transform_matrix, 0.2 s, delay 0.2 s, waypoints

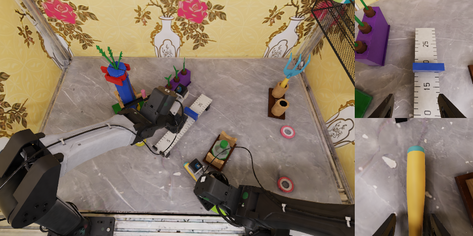R 143 -75 20, 40 36 -84, 66 -75 0, 44. L 369 11 111, 56 -39 -73, -59 -81 -3, 59. Camera 10 -9 726, 49 3 -87, 2 -100 -2
right matrix: 0.633 0.661 0.402 0.143 0.555 -0.750 0.360 -0.075 0.540 -0.005 -0.842 0.020; gripper: 0.044
left matrix: 0.575 -0.592 0.564 0.369 -0.446 -0.805 -0.391 0.011 0.686 -0.027 -0.727 0.111; gripper: 0.059

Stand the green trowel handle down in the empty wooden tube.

right matrix: 0.634 0.661 0.400 0.143 0.560 -0.750 0.351 -0.075 0.533 0.002 -0.846 0.020; gripper: 0.045
left matrix: 0.560 -0.595 0.577 0.372 -0.426 -0.804 -0.415 -0.012 0.711 -0.014 -0.703 0.107; gripper: 0.060
